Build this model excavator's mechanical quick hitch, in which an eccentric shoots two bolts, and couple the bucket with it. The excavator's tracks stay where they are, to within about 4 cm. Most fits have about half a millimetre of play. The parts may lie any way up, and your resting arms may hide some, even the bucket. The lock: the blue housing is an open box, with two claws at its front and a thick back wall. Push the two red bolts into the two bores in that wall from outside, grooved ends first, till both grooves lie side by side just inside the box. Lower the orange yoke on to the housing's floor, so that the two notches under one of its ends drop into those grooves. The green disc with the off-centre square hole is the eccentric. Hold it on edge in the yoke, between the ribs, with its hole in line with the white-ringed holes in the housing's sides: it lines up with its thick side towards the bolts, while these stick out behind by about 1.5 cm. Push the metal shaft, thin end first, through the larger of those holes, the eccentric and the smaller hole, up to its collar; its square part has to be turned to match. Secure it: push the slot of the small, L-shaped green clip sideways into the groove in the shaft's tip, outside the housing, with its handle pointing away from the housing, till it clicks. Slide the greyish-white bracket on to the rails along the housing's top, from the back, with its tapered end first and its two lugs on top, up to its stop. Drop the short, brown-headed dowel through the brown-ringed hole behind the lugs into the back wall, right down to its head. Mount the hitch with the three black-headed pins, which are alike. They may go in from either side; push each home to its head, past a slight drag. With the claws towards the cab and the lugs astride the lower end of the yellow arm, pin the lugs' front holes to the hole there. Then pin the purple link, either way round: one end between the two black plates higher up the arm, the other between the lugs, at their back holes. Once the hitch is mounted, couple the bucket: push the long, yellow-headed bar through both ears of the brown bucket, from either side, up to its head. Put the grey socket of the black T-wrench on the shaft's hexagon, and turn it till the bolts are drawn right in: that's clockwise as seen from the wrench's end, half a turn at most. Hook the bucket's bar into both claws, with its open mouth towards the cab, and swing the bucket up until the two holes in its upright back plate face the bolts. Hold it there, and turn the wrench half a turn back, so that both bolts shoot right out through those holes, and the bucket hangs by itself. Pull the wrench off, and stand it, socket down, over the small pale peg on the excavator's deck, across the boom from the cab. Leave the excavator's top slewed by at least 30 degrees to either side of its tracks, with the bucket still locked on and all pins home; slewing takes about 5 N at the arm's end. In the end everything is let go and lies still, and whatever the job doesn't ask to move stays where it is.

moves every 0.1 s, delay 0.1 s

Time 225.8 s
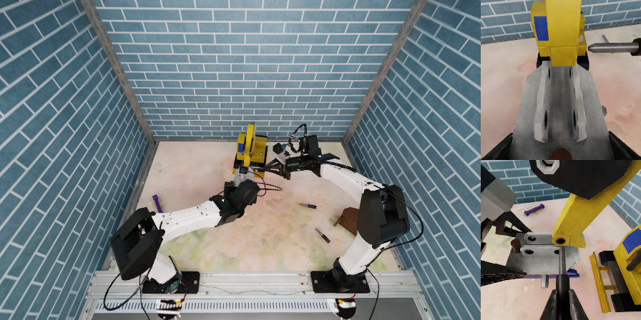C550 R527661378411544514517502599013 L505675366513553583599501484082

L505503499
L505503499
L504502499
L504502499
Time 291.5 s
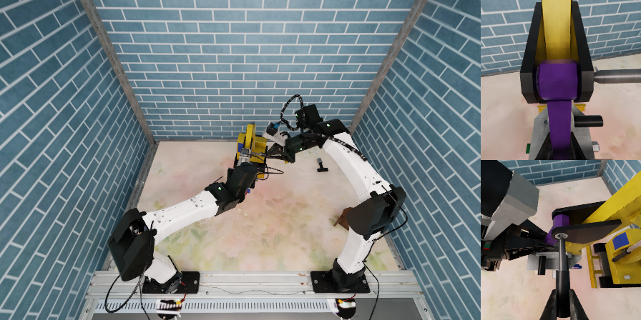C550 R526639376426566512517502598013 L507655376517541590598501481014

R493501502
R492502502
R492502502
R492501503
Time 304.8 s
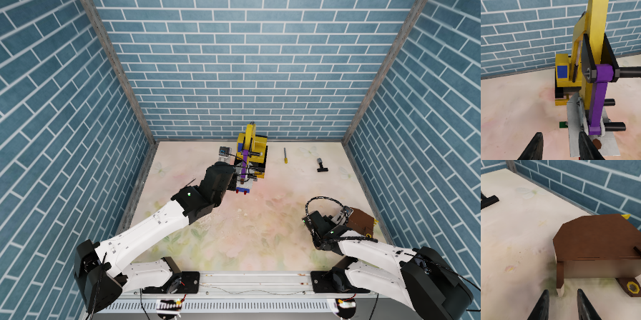C550 R606698338564549559569496428029 L491643366518541590598501480036

R504512511
R506516509501499500500
R504516508
R502513508
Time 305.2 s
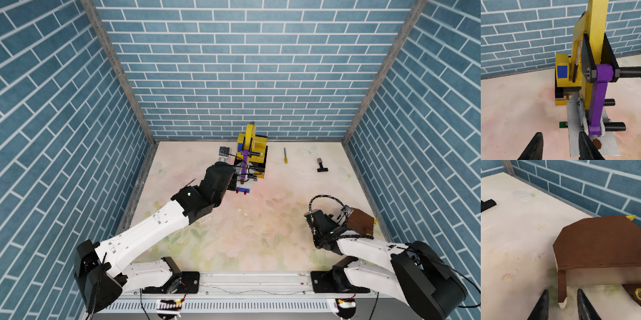C550 R608700341566547559568497426029 L491643366518541590598501480036

R500512507501497502500
R501513504500497502500
R500514503499497502500
R501513501498497503500
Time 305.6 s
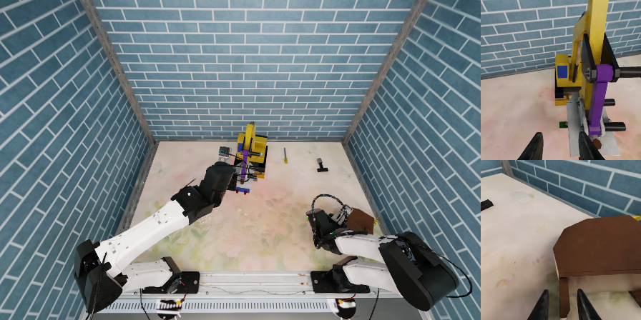C550 R610702342567545559567497426029 L491643366518541590598501480036

R501512499497498503500
R500511498497498503500
R498510498497497502500
R497510498497497502500
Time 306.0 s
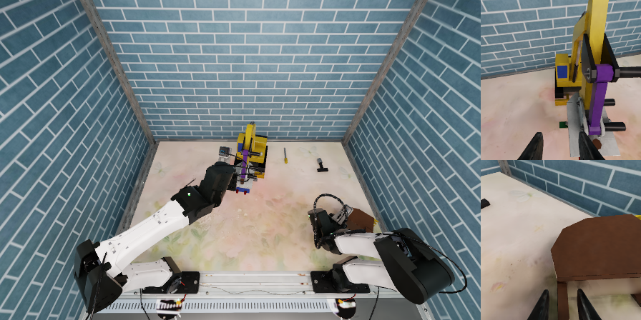C550 R611703343567545558567496426029 L491643366518541590598501480036

R498509497498497503500
R498509496498497503500
R498509496498497503500
R498506498498498502500
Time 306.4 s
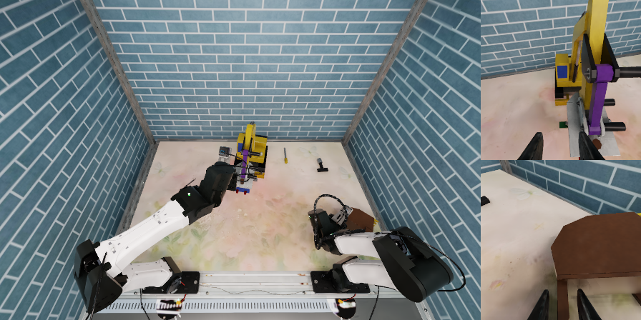C550 R611705342566546559568496427029 L491643366518541590598501480036

R498503501
hold
hold
hold
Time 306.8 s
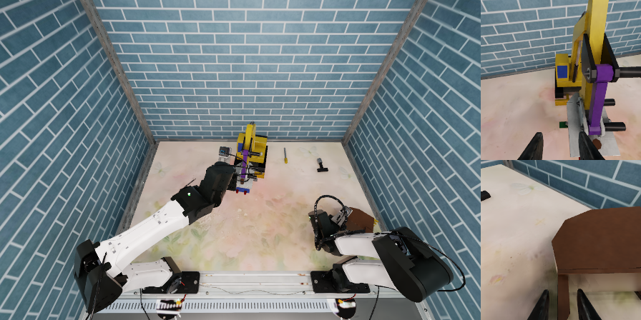C550 R610706342565548559569497428029 L491643366518541590598501480036

hold
hold
R501500499500500500472
R500500499500500500472
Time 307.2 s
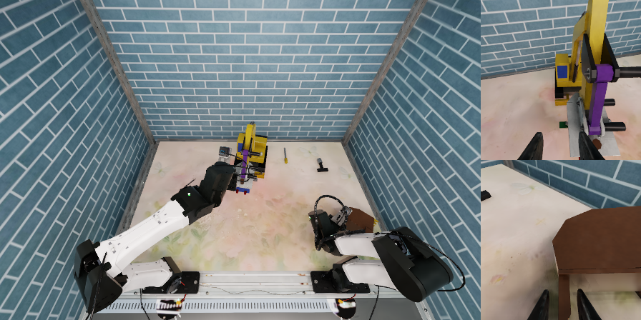C550 R610706343564548559569497428020 L491644366518541590598501480036

R500500499500500500489
R500500499500500500493
R500500499500500500493
R500500499500500500493
R501495494496500498493
R502491489491499496493
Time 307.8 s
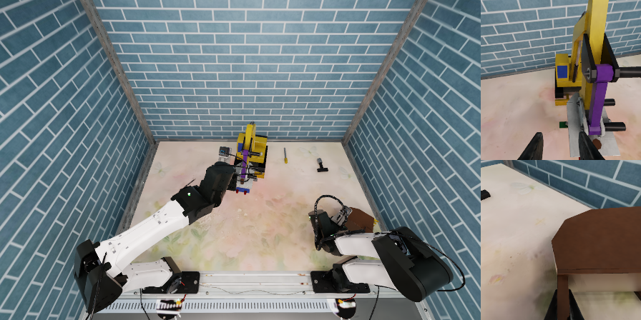C550 R610706342565548559569496428008 L491644366518541590598501480036

R497485490489496494493
R492481494489493493493
R484483496488488491493
R482487494486485490493
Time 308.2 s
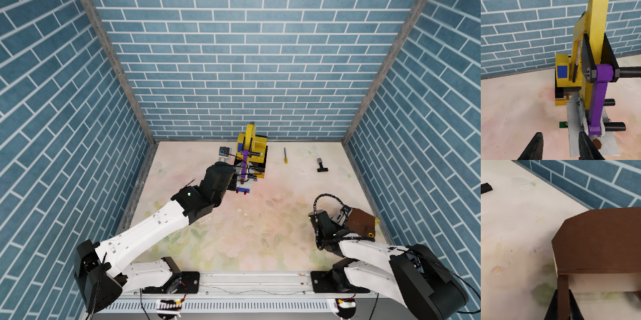C550 R609702340563551559573489432008 L491644366518541590598501480036

R480490493484483488493
R480490494483483487493
R479489495483483487493
R478489495484482487493
